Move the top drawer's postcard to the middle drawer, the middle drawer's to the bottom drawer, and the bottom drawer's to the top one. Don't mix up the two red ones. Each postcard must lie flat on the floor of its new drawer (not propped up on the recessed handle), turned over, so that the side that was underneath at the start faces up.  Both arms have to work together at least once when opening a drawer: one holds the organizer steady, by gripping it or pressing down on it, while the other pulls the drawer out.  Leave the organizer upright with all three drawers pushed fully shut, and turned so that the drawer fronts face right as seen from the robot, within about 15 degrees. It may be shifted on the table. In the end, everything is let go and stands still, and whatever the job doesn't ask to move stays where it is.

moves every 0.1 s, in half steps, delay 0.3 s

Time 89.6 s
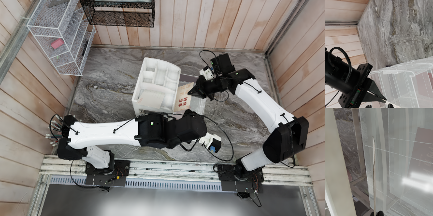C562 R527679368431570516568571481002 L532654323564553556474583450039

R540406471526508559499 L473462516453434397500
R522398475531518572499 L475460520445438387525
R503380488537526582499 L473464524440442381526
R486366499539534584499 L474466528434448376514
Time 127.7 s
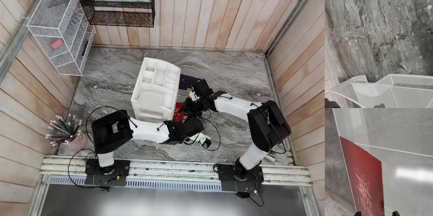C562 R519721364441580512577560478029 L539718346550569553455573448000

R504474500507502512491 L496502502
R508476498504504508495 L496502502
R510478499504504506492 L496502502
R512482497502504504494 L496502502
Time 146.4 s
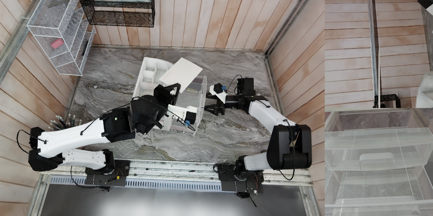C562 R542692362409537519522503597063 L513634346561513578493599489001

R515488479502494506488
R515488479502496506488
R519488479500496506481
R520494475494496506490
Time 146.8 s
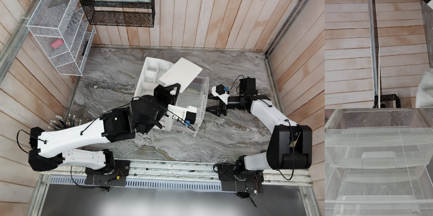C562 R543692361409537518521502598062 L513634346561513578493599489001

R516494475492496506494
R500500500500500500500
R500500500500500500500
hold
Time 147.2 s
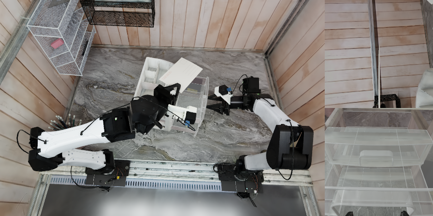C562 R546691361409537520520497598043 L513634346561513578493599489001

R506504494494502500500
R505506490492502500500
R505508490490502501500
R505508488490502501500
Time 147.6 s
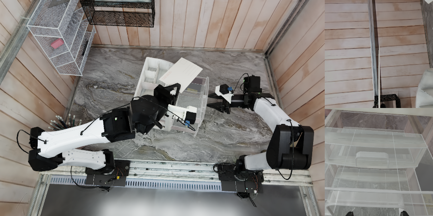C562 R547690363409537521520492598043 L513634346561513578493599489001

R505508488490502501500
R507506484488500503485 L512504501498496502499
R511502479486500505485 L522508505498492502499
R521488479485500509464 L549512509494482502499
R529472480485500513471 L561512514492472500499
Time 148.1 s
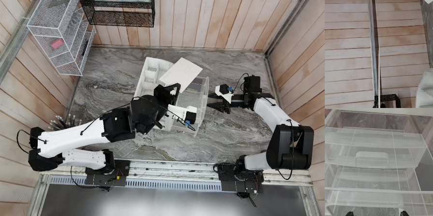C562 R547690362409537521520494598036 L513634347560513578493599489001

R538444494489500517489 L577510519488462501499
R540428503491500519500 L580518523486456503499
R537424508493500518500 L568532528484454503499
R530426506493500518500 L552550527482454505499
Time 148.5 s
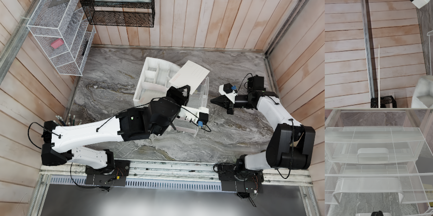C562 R551689362410537522523499597000 L524638347555518581489598485001

R520444497493500516500 L518578529479458509499
R512458493493500514500 L498596526477464509499
R501476488493498512500 L480606525475470512499
R497486490493498512500 L475602524477474509499
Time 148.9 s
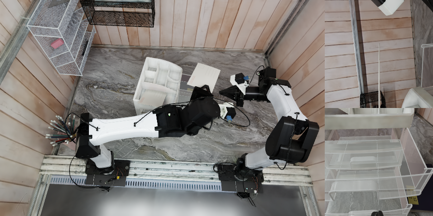C562 R559678367409534524526499597000 L539643352539526588491596475001

R498490492495498510500 L475578524480478507499
R498492492495500510500 L479558519484484505499
R498490494497500510500 L485534511490490503499
R498490494497500508500 L488516507494494502499
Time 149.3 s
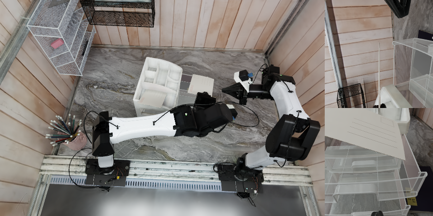C562 R560675367408532523525502597000 L540661355525540588490592461001

R498492496499500508500 L490506507
R498494496 L490506507
L490504507
L490504507
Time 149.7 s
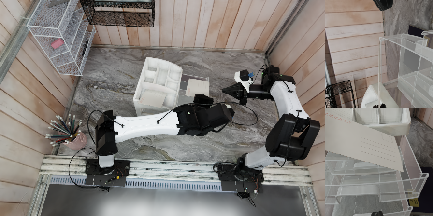C562 R560674366408531523525503597000 L539665355523543587492590458001

L492502504
L496502502
hold
hold
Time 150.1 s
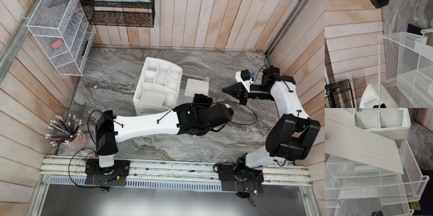C562 R560673366407528523525504597000 L538665356521544587491590457001

R500504500
R500504500
R500504500
hold
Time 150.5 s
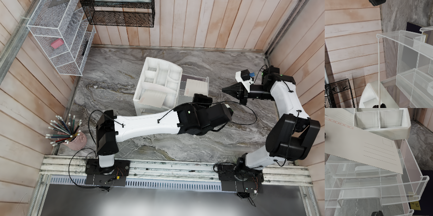C562 R560673366407528523525504597000 L538666356521545587490589456001

hold
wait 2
L496504506498498500499
L495508512496496498499
L491524519492494500499
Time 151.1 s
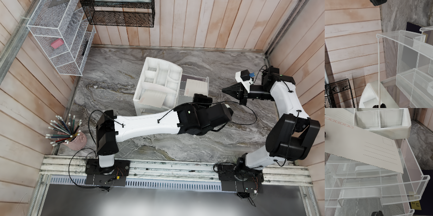C562 R560673366407528523525504597000 L537666356521545587490589456001

L489538523488492501499
L493548516486492501499
L495552510486492501499
L496552504488492501499
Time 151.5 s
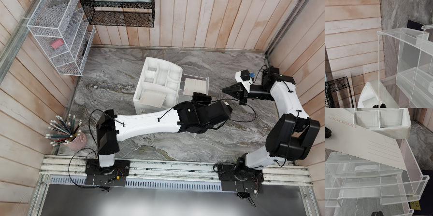C562 R560673366407528523525504597000 L536666359518545587492589455001

L496550502488492501499
L496544502490492501499
L494538500490494501499
L496520502492496500514
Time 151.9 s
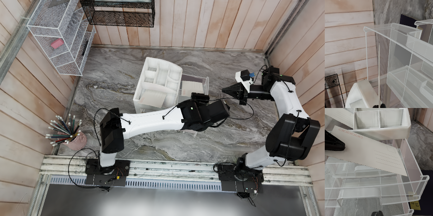C562 R560673366407528523525504597000 L535673361513549586494587451001

L498506504494500498511
L498500504486500501524
L498502504480502501516
L500512500470502504516
